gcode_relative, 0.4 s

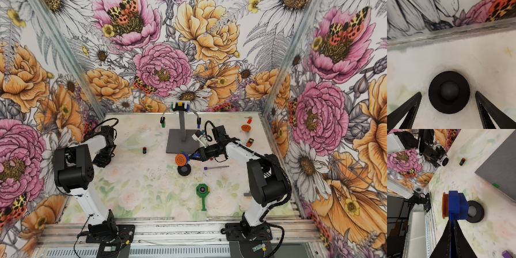R 306 -58 138, -1 88 -48, 61 -37 -70, 7. L 367 447 34, 9 49 -86, 98 -18 0, 94. Camera -140 -58 887, 64 -1 -77, -1 -100 0

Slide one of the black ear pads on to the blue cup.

T1 G91 G1 X0.0 Y0.0 Z0.0 A0.0 B0.0 C0.0 S0.0
T2 G91 G1 X-0.1 Y0.6 Z0.4 A-0.2 B0.1 C0.0 S95.2
